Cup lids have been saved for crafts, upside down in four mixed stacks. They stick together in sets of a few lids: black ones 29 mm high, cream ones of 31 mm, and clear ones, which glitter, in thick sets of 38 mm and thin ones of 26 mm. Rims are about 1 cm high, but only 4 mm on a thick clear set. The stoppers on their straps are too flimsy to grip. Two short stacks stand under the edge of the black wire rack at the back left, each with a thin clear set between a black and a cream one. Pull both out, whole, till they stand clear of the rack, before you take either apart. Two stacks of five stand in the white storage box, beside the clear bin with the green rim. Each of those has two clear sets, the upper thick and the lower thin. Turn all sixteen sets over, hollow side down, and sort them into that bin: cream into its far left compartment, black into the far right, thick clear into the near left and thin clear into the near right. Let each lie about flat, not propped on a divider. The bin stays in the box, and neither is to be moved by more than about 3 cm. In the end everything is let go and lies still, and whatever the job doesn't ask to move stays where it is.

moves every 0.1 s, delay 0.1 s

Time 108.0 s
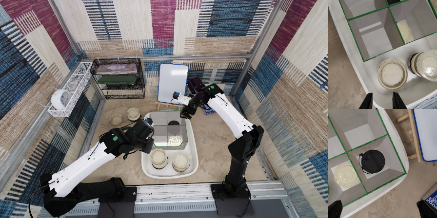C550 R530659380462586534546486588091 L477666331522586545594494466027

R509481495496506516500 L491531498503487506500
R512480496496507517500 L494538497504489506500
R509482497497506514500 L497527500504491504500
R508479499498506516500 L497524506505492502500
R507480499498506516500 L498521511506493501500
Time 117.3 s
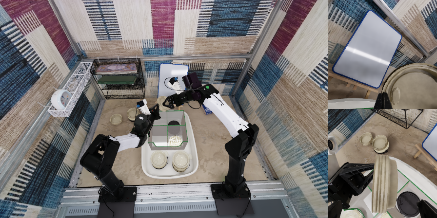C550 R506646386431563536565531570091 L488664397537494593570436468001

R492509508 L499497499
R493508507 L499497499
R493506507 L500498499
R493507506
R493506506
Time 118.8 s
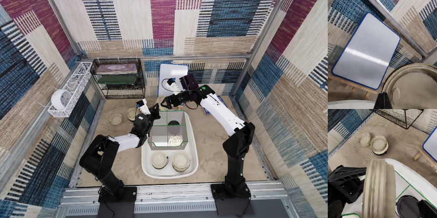C550 R503649388432563537565530569091 L487663397537493593570436468001

hold
R500499500500500500460
R500499500500500500460
R500499500500500500460
R500499500500500500462
R500499500500500500471
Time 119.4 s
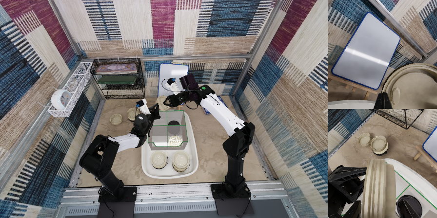C550 R503649388432563537566530569030 L487663397536493593570436468001

R500499499500499500486
R500499499500499500486
R500500499500499500487
L500501501500500499521
L500501500500500499521
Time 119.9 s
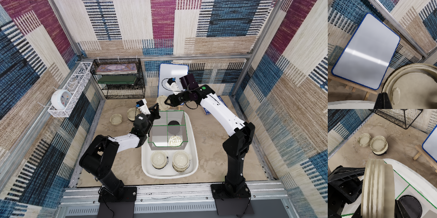C550 R503649388432563537566530569029 L487663397536493593570436468003

L501500500500500499515
hold
hold
hold
R501502501 L497500493
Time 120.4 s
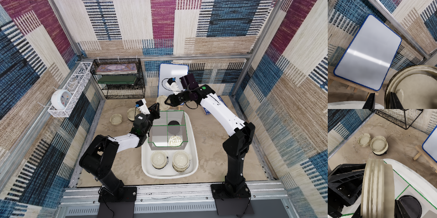C550 R503649388432563537566530569029 L486662397535493593570436469020

R503502503 L493499485
R506504507 L486499474
R508506509 L481499466
R511504508506495501490 L483499471502505506500
R512500506512490502490 L487502478503510513500
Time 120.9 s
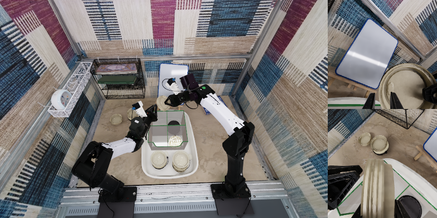C550 R504650389431563536564530570029 L483659390536490593569436466020

R509498501518486503490 L492506487504514519500
R506485497523483505490 L495509489504516523500
R502473494527481508490 L500510488504518525540
R500467494530481509490 L503509488504519525540
R499471494530481509490 L504506489505520525540
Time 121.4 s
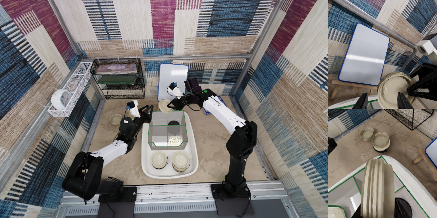C550 R507656389425558531551520584029 L477655386550489586574453452049

R498476493529481508490 L504501490506520524533
R497478493528480507490 L504499490507520524524
R498479493528481507490 L504500490506520524508
R498479492528481507490 L504501490506520523500
R498480490528481507490 L503502490506519523500
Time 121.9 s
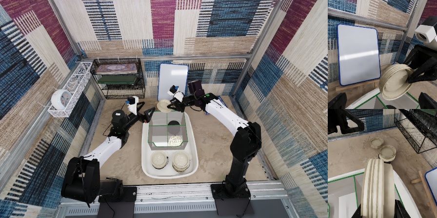C550 R507656387414545526529499596029 L476650385568496573571479433092

R497479490528480508490 L502504490505519523500
R496480490528480508490 L502506491505519523500
R495482491527481507490 L502509492504519523500
R493487492526481507490 L502514494503519523500
R496492494519486505490 L502518495501519523500
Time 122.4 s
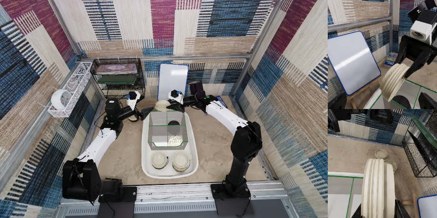C550 R505652384406531515505469595029 L476641385582508557556510418092

R498497497511491503490 L502520494500518523500
R500500500505496502490 L502519493500518522500
R501500501503498501490 L503520491500518522500
R502500502 L503522491500518522500
R502500502 L504524491500518522500
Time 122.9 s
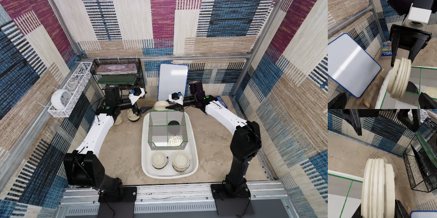C550 R504652383404527510498460591029 L477637387587525543534533412092

R502500502 L509527491499518521500
R501501502 L513529491499518521500
L520534492496514517500
L520536494495509513500
L518535495493505509500
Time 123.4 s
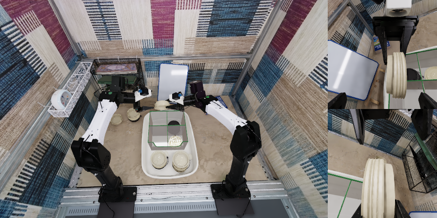C550 R504652384404526510498459591029 L483639388587540530510545411092

L511528498494502506500
L508525501493500504500
L507524502493500503500
L509525503493500502500
L509526503492500501500
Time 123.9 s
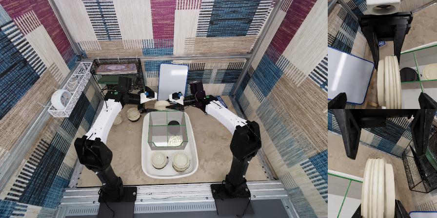C550 R504652384404526510498459591029 L488642387585544528505546412092

L508526503492499501500
L508525503492499501500
L508524503492499501500
L507523502492499501500
L504522501492499502500
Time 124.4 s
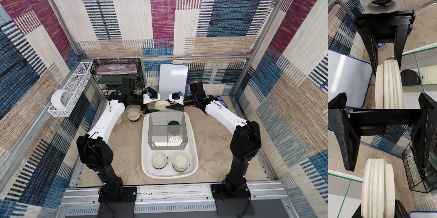C550 R504652384404526510498459591029 L492644389586544527504547412092

L501521500492499502500
L500520500492499502500
L500520500492499501500
L500520499492499501500
L500518499492500501500
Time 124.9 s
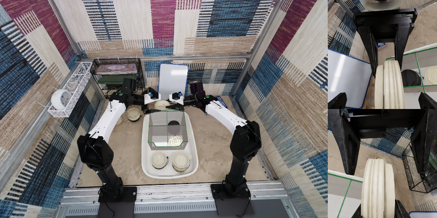C550 R504652384404526510498459591029 L492646389585545527505545411092

L500512499495500501500
L500505498497500501500
L500500497
L500499497
L500498498
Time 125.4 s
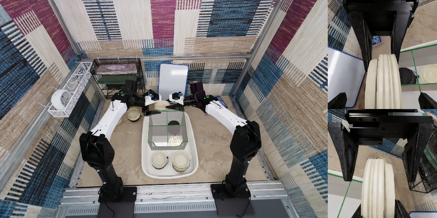C550 R504652384404526510498459591029 L492651389585547525505540409092

L500498499
L500497499
L500497500
L500497500
L500497500
L500497500
L500497500
L500497500501500499460
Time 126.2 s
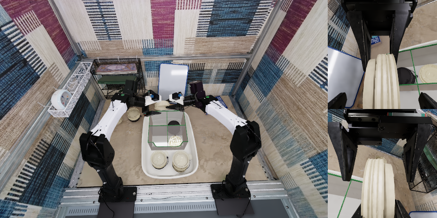C550 R504652384404526510498459591029 L492651389584548525504539408092

L500497500501500499460
L500497500501500500460
L500497500501500500468
L500497500501500500477
L500497499501500499491
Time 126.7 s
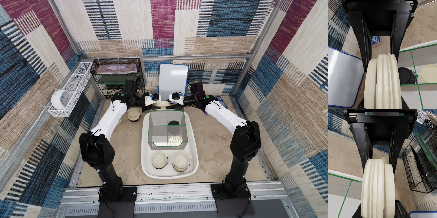C550 R504652384404526510498459591029 L492651389584548525505539408030

L500498499501501500492
L500498499501501500492
L500498499
R500500500500501500527 L500498499
R500500500500501500527 L500498499
R500500500500501500520 L500498499
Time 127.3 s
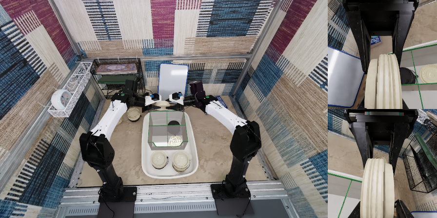C550 R504652384404527510498460591044 L492651389584548525505540408029

R500497501
R500496501
R500496500
R508494499 L498498499
R515492498 L496497499
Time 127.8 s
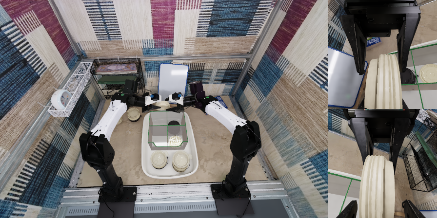C550 R504653384404527510498460592054 L492651389584548525504540409029

R528489496 L493495498
R537485491 L491493496
R540483486495502500538 L489495498500497506490
R538483483489506499538 L489497499500494513490
R533489481483509499521 L492503502500491519490
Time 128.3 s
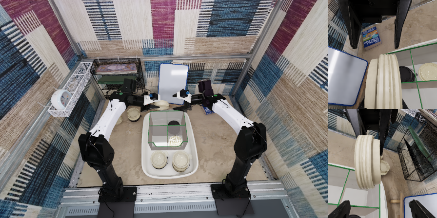C550 R516650386405528517505461592081 L491648388583549525504541409029

R528494482479511498500 L493511505499489523490
R526501485476514498500 L495522506497488526490
R525504488475516497500 L494528510496486527490
R525506489475517497500 L493536514495485528490
R524504490475518496500 L492540517494484529490
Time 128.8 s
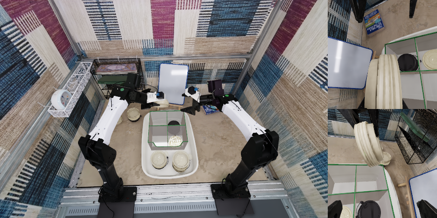C550 R528647382410535526522484596091 L491645388565567536501547412029

R524504489475518496500 L492541517494483529490
R523505489475518496500 L492539516495483528490
R523503490476519497500 L491540514496483528490
R523500490477519497500 L490541514497482528490
R520497490480517497500 L489540513497484526490
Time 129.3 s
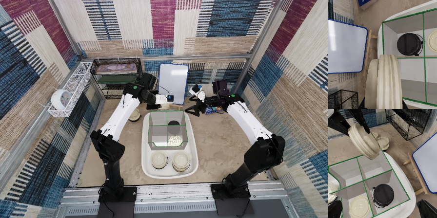C550 R535650380419549533543510590091 L493653391537583542498546411029

R517495491484514498500 L488538512498486522490
R514494491487511498500 L488533510498487518490
R512495492489509498500 L489528509499489514490
R509493493493506499500 L492525508498491511490
R508494493493506499500 L494522507498493508490
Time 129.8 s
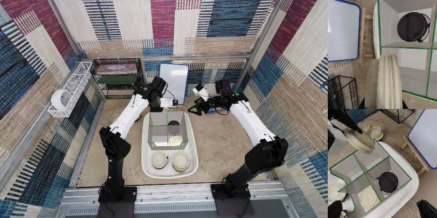C550 R539650379425556536555522580091 L492659392518588544498545411029

R509495493491507499500 L495520507498494507490
R510494493491508499500 L495517506498495505490
R511494493490509498500 L497517505498496505490
R508496494492507499500 L497517505498496504490
R506495494495504499500 L498515504498497504490
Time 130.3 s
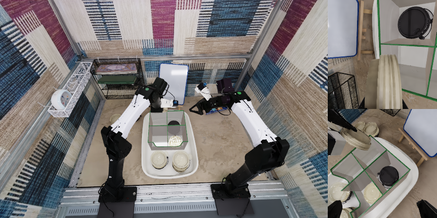C550 R542649378430562536563529572091 L491662393513589544499545411029

R503496496497502499500 L499510503498498502490
R502495496 L499506501
R501494497
R501495497
R501496498
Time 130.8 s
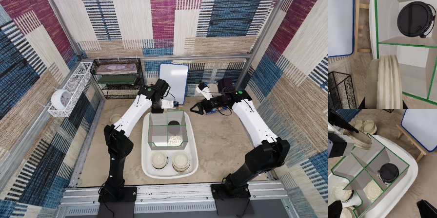C550 R543649378431563536565531569091 L491665394510590543500543410029

R500498498
hold
hold
hold
hold
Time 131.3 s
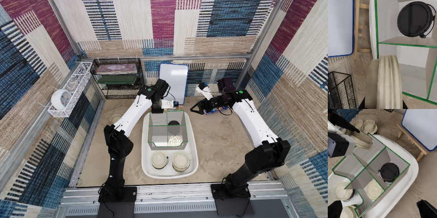C550 R543648377432563536565531569091 L491665394510590543500543410029

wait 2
L500498500
L499510501500500501490
L498523502499499501490
L498535504498499501490
L500533507500499499490
L503515510503499497490
L502514512504498497490
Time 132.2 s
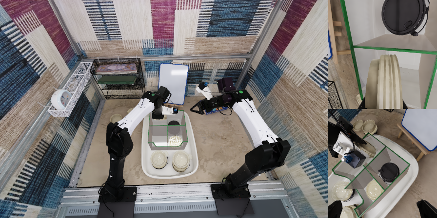C550 R543648377432563536565531569091 L490682392505594534498534406029

L502519513503498497490
L500519510502498498490
L500524510500498498490
L501527511500498498490
L501527510
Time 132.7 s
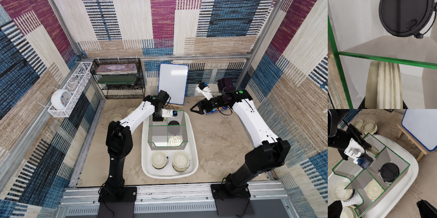C550 R543648377432563536565531569091 L489689394505593536500536407028

L501531508498498499490
L502530508498498499490
L502529507498498498504
L502526506498498498500
L502521506498499498490
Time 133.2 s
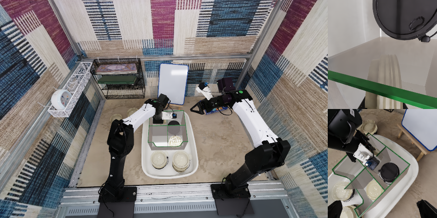C550 R543648377432563536565531569091 L488699395504594534501534406029

L503518506
L502517505
L501518504498499499490
L501518503
L501519503497499500504
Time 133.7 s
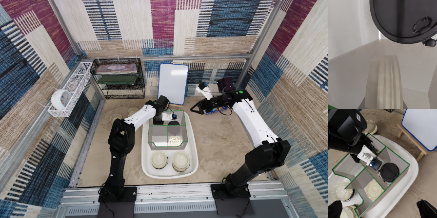C550 R543648377432563536565531569091 L489702396505594534501533406028

L501517502
L501516502497499500490
L501516502
L501516502
L501516502
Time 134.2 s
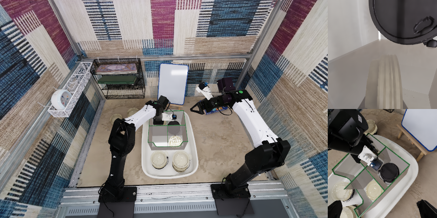C550 R543648377432563536565531569091 L489702397504594533502533406028

L501516502498499500504
L501516502498499499490
L501515502498499499493
L501515502498499499493
L501515502498499500493
L501515502
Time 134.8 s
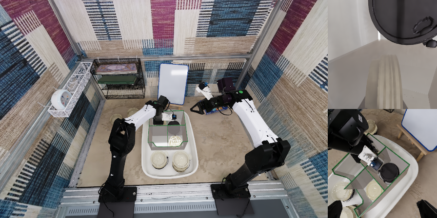C550 R543648377432563536565531569091 L489702397505594533502533405028

L501515502
L501515502
L501515502
L501515502
L501515502
L501510502
L501506502
L501506502499499500514
L501505502499499500511
L500498500500500500507
L500495499
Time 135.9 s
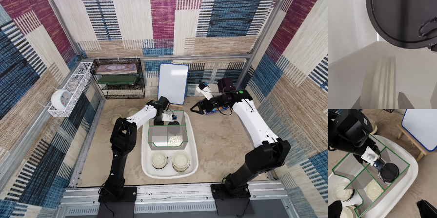C550 R543648377432563536565531569091 L489705397504595531503531405040

L500495499
L500495499
L500490494498501498500
L500485490496501497500
L501484485489501495500
L501483482483502494500
L501487479478501493506
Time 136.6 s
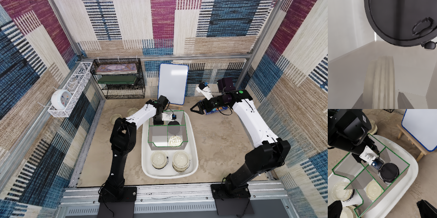C550 R543648377432563536565531569091 L489701396508596526503526403039

L499497474473501494506
L497503468468502495505
L497502465467502495500
L497504467473502497500
L496505468479503499500
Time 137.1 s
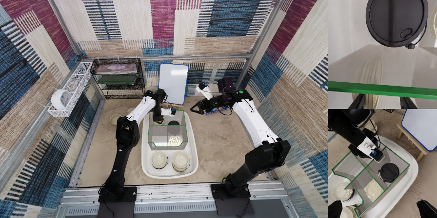C550 R543648377432563536565531569091 L490699395516599505506504400046

L496506472485503501500
L497508478489503501500
L496501485491502501500
L495494488492502502500
L495487491500502501500
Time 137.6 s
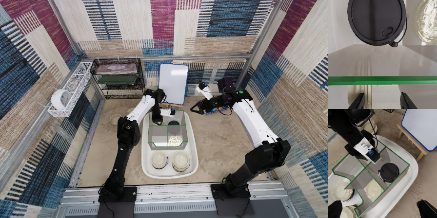C550 R543648377432563536565531569091 L490699390517598494505493400046

L494482495509501499500
L493474497515500502500
L495465505519498506500
L500458504518491503500
L504457495515484499500
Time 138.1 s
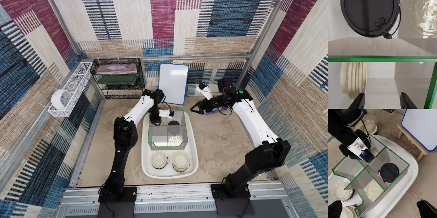C550 R543648377432563536565531569091 L487695388513599499506498400046

L506458484513478495500
L508460478512474493500
L512465470510473492500
L515470462508473491500
L516474466509472491480
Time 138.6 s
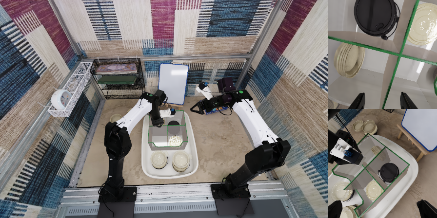C550 R543648377432563536565531569091 L489685377514598511529507405046

L515474470511470490480
L515474472512469489488
L515475471513469489500
L515477470513469489500
L515478471513468488500
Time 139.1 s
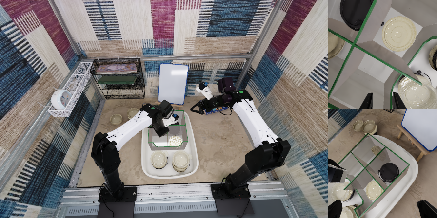C550 R543648377432563536565531569091 L494682358516597520556508418026

L510481484511475490500
L509482485511474490500
L510483482511473490500
L507485485510478491500
L510484480511477490500
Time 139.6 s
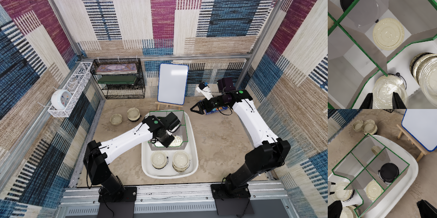C550 R543648377432563536565531569091 L500680342514594530577509437026

L509484479511475489500
L506485485511478491500
L507486484510479490500
L504487488510478491500
L503489487510479491500
